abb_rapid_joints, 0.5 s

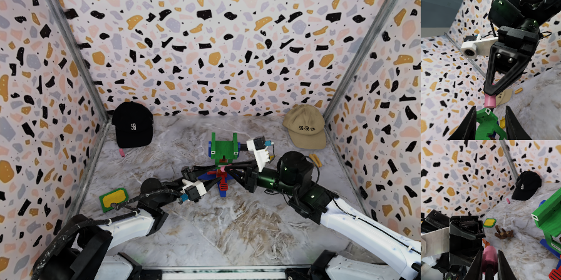R joints 40 64 46 6 -26 26, 242 -10 295, 41 89 -17, 75 -44 -49, 15. L joints -31 76 23 71 39 31, 233 35 282, 29 -92 26, -65 -39 -66, 32. Camera -139 70 867, 65 -3 -76, -2 -100 3
T_ROB_R: MoveAbsJ [39.6,63.8,46.5,6.1,-25.8,26.3], vmax, fine, tool0;
T_ROB_R: g_MoveTo 15.4;
T_ROB_L: MoveAbsJ [-31.1,75.9,22.8,71.2,39.2,30.7], vmax, fine, tool0;
T_ROB_L: g_MoveTo 32.2;

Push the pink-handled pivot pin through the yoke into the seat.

T_ROB_R: g_MoveTo 0.0;
T_ROB_L: MoveAbsJ [-33.7,78.6,27.3,67.4,36.6,33.2], vmax, fine, tool0;
T_ROB_L: g_MoveTo 31.2;
